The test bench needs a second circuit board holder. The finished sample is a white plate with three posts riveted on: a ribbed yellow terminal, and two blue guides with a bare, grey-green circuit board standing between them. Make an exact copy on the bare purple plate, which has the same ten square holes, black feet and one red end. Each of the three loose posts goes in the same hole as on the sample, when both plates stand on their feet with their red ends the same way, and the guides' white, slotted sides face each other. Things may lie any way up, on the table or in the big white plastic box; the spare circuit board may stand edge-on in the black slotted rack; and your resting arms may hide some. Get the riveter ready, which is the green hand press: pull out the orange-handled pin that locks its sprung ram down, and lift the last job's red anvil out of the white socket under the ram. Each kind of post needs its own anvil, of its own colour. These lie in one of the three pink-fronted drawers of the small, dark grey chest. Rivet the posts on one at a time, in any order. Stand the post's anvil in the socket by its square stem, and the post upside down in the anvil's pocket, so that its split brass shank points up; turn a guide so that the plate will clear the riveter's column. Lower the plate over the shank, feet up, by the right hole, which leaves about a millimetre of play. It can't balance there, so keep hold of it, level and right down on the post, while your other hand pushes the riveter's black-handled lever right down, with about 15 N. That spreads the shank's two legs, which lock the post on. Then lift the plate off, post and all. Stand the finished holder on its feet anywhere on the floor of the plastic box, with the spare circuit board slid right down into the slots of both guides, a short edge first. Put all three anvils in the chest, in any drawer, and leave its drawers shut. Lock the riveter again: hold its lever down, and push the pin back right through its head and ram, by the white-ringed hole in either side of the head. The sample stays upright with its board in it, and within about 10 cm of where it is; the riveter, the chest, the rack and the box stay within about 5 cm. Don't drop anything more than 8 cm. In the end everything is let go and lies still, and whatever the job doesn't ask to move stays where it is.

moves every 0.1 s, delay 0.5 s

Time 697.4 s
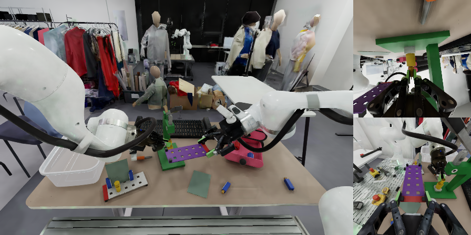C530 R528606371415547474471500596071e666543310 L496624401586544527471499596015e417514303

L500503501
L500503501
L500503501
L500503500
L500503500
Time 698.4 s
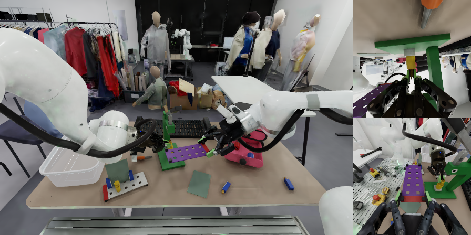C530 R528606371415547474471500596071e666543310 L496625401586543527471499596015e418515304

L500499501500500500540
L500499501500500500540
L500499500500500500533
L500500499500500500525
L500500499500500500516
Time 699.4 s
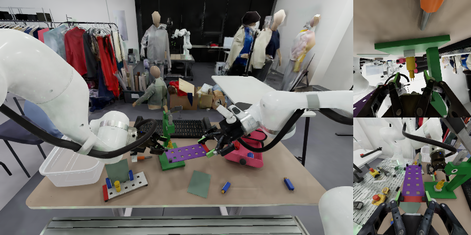C530 R528606371415547474471500596071e666543310 L496626401586544527471498596084e418515304

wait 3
L496498498
L492496497
L482491494
L476488493
L475486490502502501500
L478487490503503501500
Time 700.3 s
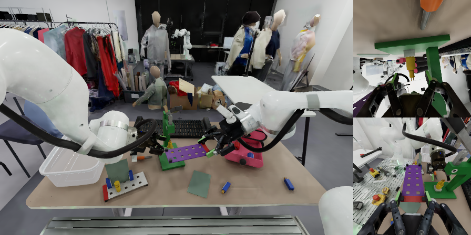C530 R528606371415547474471500596071e666543310 L496626401586544527471498596083e416514303

L486490491507505503500
L491492491511507505500
L498493491513509506500
L500494491513510507500
L500495492514510507500
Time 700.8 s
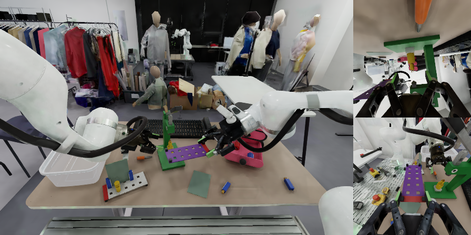C530 R528606371415547474471500596071e666543310 L486620397586544526473496596083e408512298

L500494491514509507500
L500494490514509506500
L500494491514510506500
L500494492514510506500
L499494492514510507500
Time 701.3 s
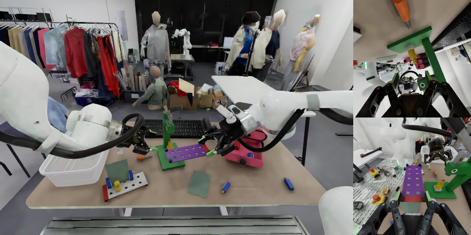C530 R528606371415547474471500596071e666543310 L484616393585548523491470595083e401510293

L500494491514510507500
L500494491514510507500
L500495491514509507500
L499495491514509507500
L499495491514510506500
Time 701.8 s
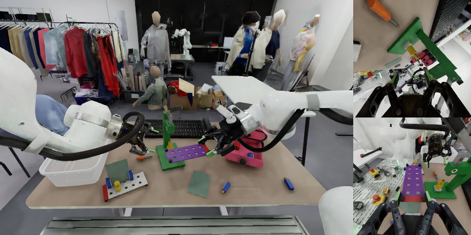C530 R528606371415547474471500596071e666543310 L484613389582552521513446583083e396510289

L500495491514510505500
L500495491514510505500
L500495491514511504500
L500495491514511504500
L500496491514511504500
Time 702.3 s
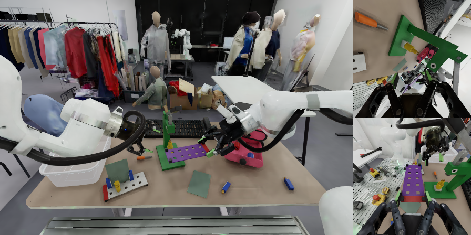C530 R528606371415547474471500596071e666543310 L484609385579557521535429561083e391510284

L501496490514511504500
L501496491514511504500
L500496491514510504500
L501496491514510504500
L501496491514511504500
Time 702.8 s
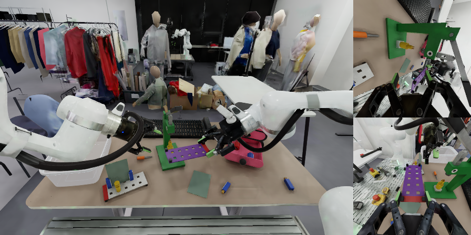C530 R528606371415547474471500596071e666543310 L484606381579558521551420532083e387510281

L500496491514511504500
L500496491514511503500
L501496490515510503500
L501498491515510503500
L502497491515510503500
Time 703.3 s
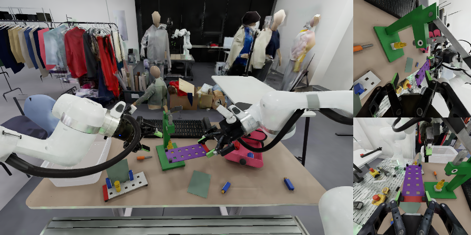C530 R528606371415547474471500596071e666543310 L485604376578559521560420498083e383511277

L502497491515510502500
L502497491515510502500
L502498490515510502500
L502498491515510502500
L502498491515509502500
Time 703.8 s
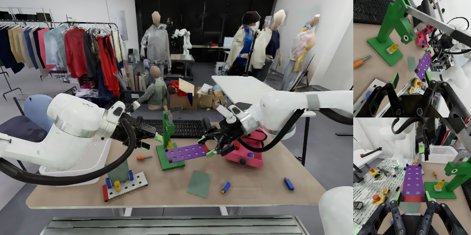C530 R528606371415547474471500596071e666543310 L485602372579558521562430464083e378512274

L502498491515509502500
L502499491515509502500
L502499491515509502500
L503501492516509502500
L504501492516509501500
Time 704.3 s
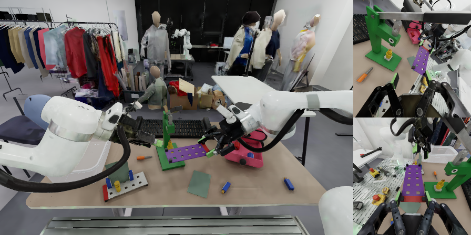C530 R528606371415547474471500596071e666543310 L486600368580556523555448435083e374514273

L503502492515508501500
L502501493514508501500
L502500495509505501500
L502501495509505500500
L503501494513507501500
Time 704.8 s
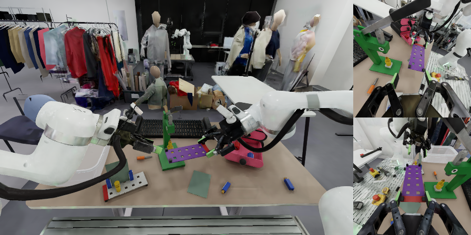C530 R528606371415547474471500596071e666543310 L488599364582552525543473414083e370515273

L502502494510505500500
L502501495506503500500
L501500498503502500500
hold
hold
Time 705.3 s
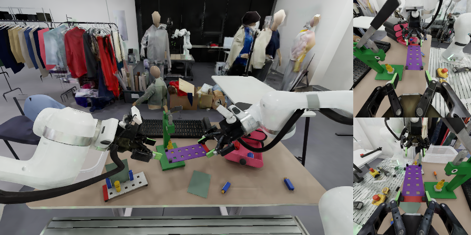C530 R528606371415547474471500596071e666543310 L489599361584548526532495405083e369516273

hold
hold
hold
hold
L504503501
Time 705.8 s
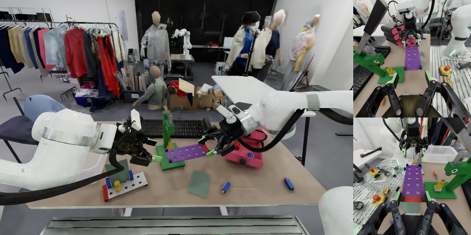C530 R528606371415547474471500596071e666543310 L489599360584547526529500404083e370516273

L509506502
L516510505
L520511506
L517509505
L513507504
L510505503
L509505502
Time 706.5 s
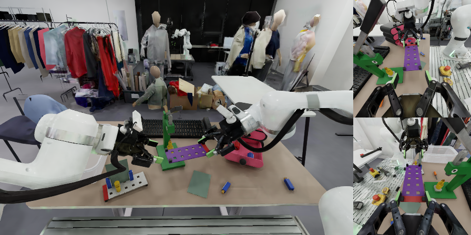C530 R528606371415547474471500596071e666543310 L492602361584547525529500404083e373514275

L508504503
L508503503
L506503502
L506503502
L506503502
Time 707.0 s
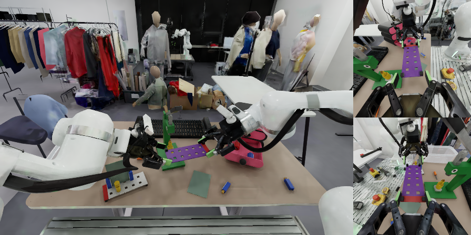C530 R528606371415547474471500596071e666543310 L499606362584547525529500404083e383511279

L506503502
L504502501
L501500501
hold
hold
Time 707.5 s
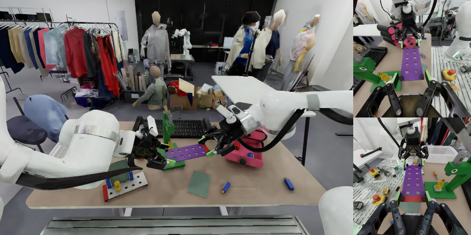C530 R528606371415547474471500596071e666543310 L501607363584547526529500404083e387510281

L501500500499500500460
L500500500499500500460
L500500500500500500460
L500500500500500500460
L501500500500500500460
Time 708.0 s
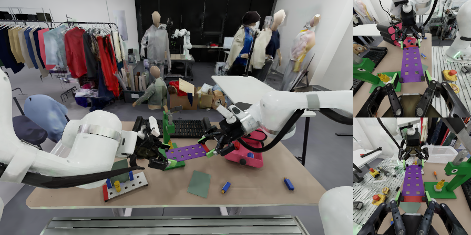C530 R528606371415547474471500596071e666543310 L502607364584547526529500404083e388510281

L501500500500500500460
L501500500500500500460
hold
hold
hold
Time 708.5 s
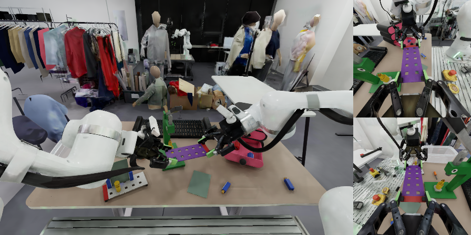C530 R528606371415547474471500596071e666543310 L502607364584547526529500404071e388510281

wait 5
R499500500500500500514
R499500500500500500514
R499500500500500500514
R500500500500500500508
L497501501
L498500501
L498500500
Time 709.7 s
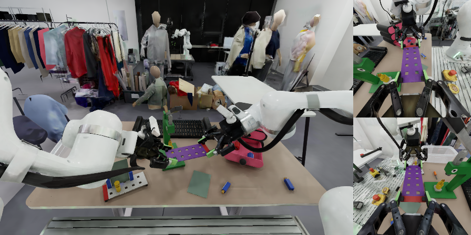C530 R528606371415547474471500596076e666543310 L502607363584547525529500404070e388510281

hold
hold
hold
hold
R504498501
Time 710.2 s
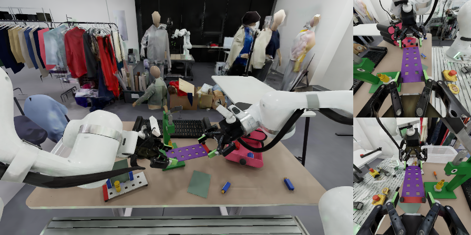C530 R528606371415547474471500596084e666543311 L502607364584547526529500404070e389510281

R508496502
R517490505
R523486507
R523482507500501498500 L500500500
R519480505499502496500 L499500501
R505475502497505491500 L493502506
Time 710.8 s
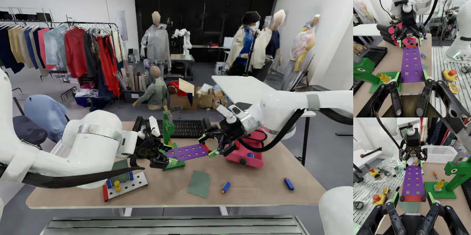C530 R529606372415547474471500596084e667543309 L502607364584547526529500404070e388510281

R496473501496508488500 L488503511500500501490
R487471498496510485500 L481504517
R485470497495511485500 L479505519500500501490
R485470500496512485500 L475508520
R484470501496512485500 L475510518
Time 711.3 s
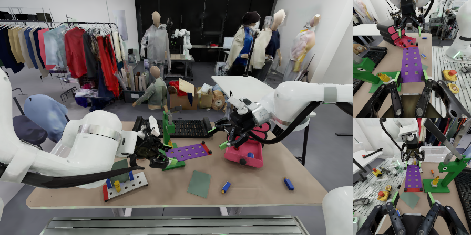C530 R539596375417550477475504597084e666539300 L501608364584547526529500404070e388510281

R481473503496513485500 L477512516
R479475505497513486500 L479513514500500499490
R478476507498514486500 L486511509
R478475506498514486500 L490508506
R477475507498514486500 L497503502
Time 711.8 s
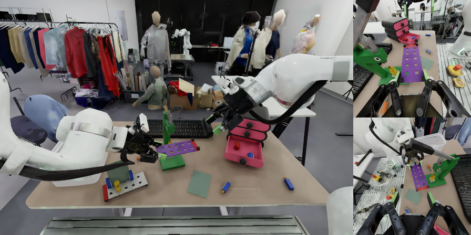C530 R531580374429569488498515599084e653525292 L489611374584548526530500405070e387510282

R477476508498514487500 L499501502
R476478510499515487500
R476478509500515488500
R485487506501509493500
R487492507501508493500
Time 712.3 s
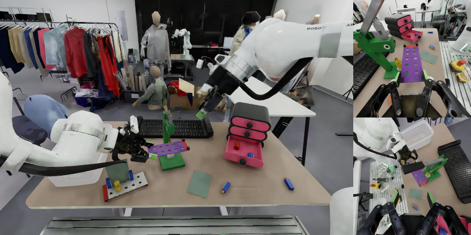C530 R519567377446584500527517595084e635514289 L482615378584548526530500405070e388510284

R488494509500511492500
R482492508501509492500
R484498508501507494500
R493503509501507495500
R493502508501506496500
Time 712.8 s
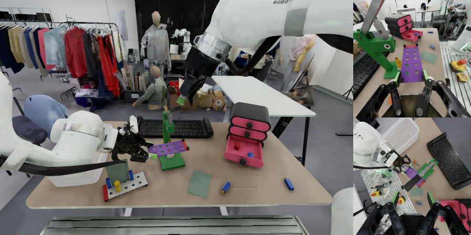C530 R509559381462592509550512586084e617509290 L482615378584548526530500405070e388510284

R490502506501505496500
R493502506500504497500
R497500503500503498500
R496500503501503498500
R495502503501503498500
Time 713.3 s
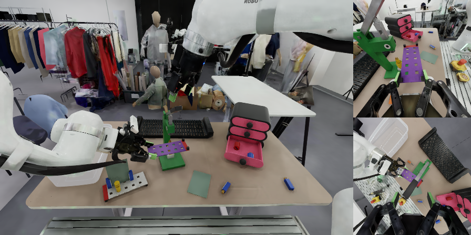C530 R503558384474596515562504578084e607508292 L482615378584548526530500405070e388510284

R494504505501503497500
R496503504
R498500502
R499498500
hold
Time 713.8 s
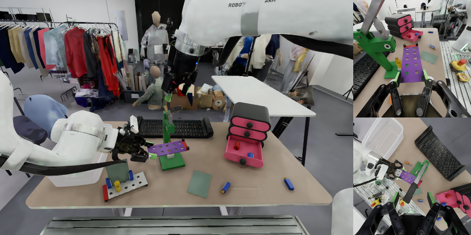C530 R501559386479596517567501574084e602509294 L482615378584548526530500405070e388510284

hold
hold
hold
hold
R500500500500500500460 L498500505
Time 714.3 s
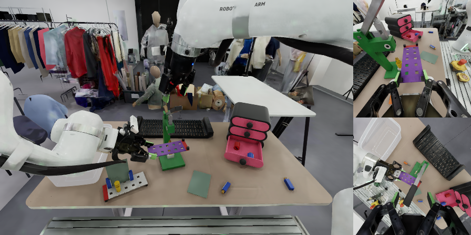C530 R500560387481597518568500573084e600509294 L482615378584548526530500405070e388510284

R500500500500500500460 L496500511
R500500500500500500460 L493501521
R500500500500500500460 L492502526
R500500500500500500460 L492502528
R500500500500500500460 L492501526
R500500500500500500460 L492501524
R500500500500500500462 L493501520
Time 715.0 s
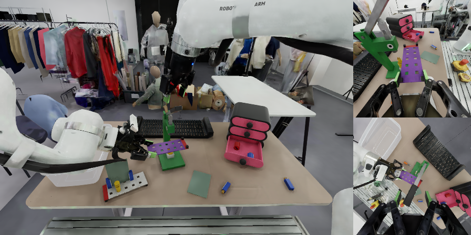C530 R500560387481597518568500573064e600509294 L481615383584547527530500405070e391510286

R500500500500500500471 L495502515
R500500500500500500480 L497504509
R500500500500500500489 L497507506500501501490
L498506503
L500504501
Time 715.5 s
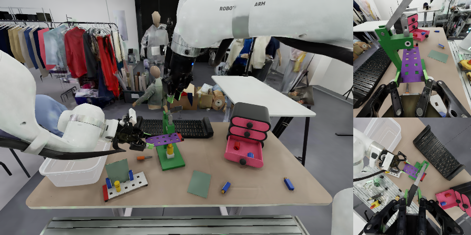C530 R500560387481597518568500573021e600509294 L476616396584547527530500405070e398510292

L500504500
L499507499
L499508500
L500505500
L500504500
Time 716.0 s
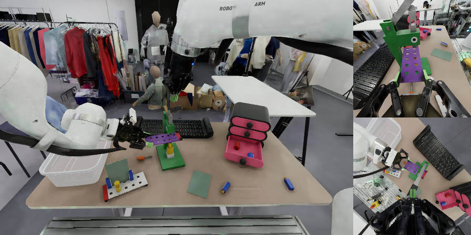C530 R500560387481597518568500573000e600509294 L476619400584548526529501404070e402511296

L500504500
L500503500
L499502500
L499502499
L499502499
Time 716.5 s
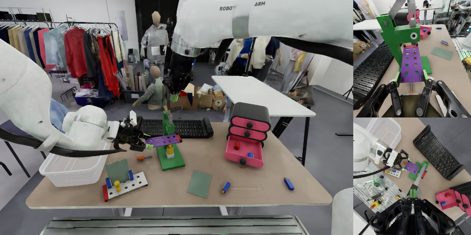C530 R500560387481597518568500573000e600509294 L475622399584548526529501404070e404511298

L499502499
hold
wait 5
R500504498
R501508495
R503516490
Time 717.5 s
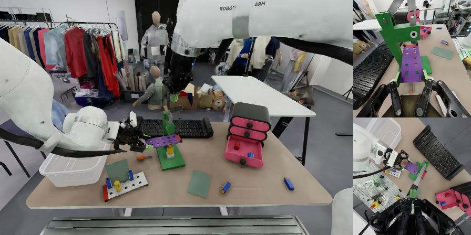C530 R500560387481597518568500573000e600509294 L475623399584548526529501404070e404511298

R505521486
R506526484
R505530484
R505532486
R504531488
R503528490
R503525492
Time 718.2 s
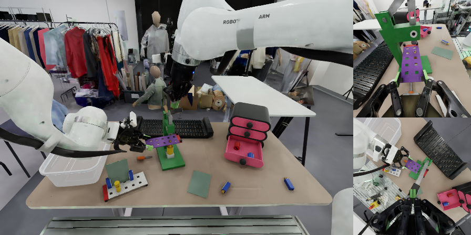C530 R501568383481597518568500573000e603508293 L475623399584548526529501404070e404511298

R502515495
R502512497
R502511497
R502515497
R502518496
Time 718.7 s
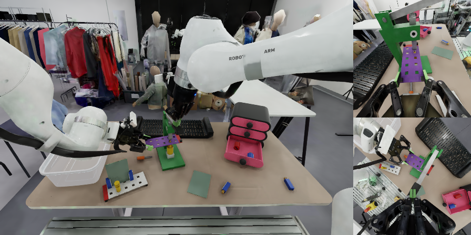C530 R502583377481597518568500573000e608508291 L475623399584548526529501404070e404511298

R503516497
R503513497
R502511497
R502510498
R502510498
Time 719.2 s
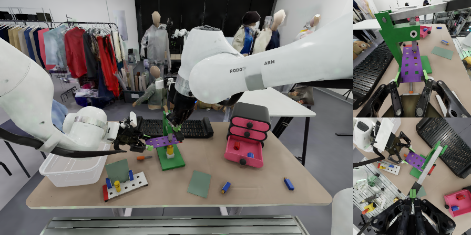C530 R503587377481596518568500573000e608508291 L475623399584548526529501404070e404511298

R502513497
R502513497
R502513497
R502513497
R502513497
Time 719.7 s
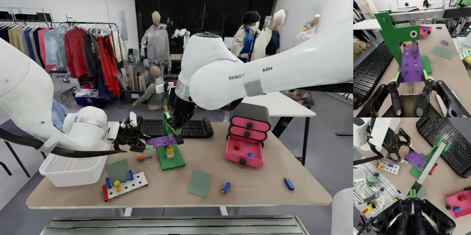C530 R503589376481596518568500573000e608508291 L475623399584548526529501404070e404511298

R502513497
R502513497
R502513497
R502513497
R502505498499500499540
R501497500499500499540
R500482503499500499540
R499469508500501500534
R498466506499500500526
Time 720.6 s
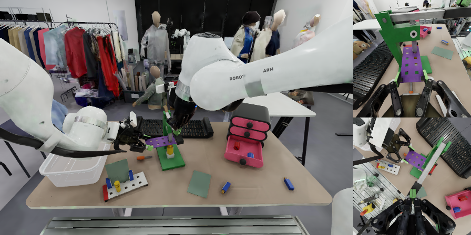C530 R503589376480596519568500573000e609508291 L475623399584548526529501404070e404511298

R497471507499500500518
R495471511499500500510
R494468514
R496479509
R498482513499499500500 L500497500
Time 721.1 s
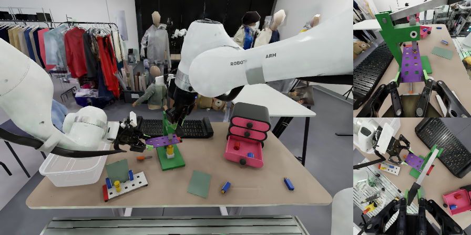C530 R503579378481596518569500573036e608508291 L475622399584548526529501404070e404511298

R499481519499498501500 L500494500
R499480518 L500493500
R504492518497497503500 L500489500499500501490
R510503523496495505500 L500485500499500502490
R517509531496495507500 L499484501
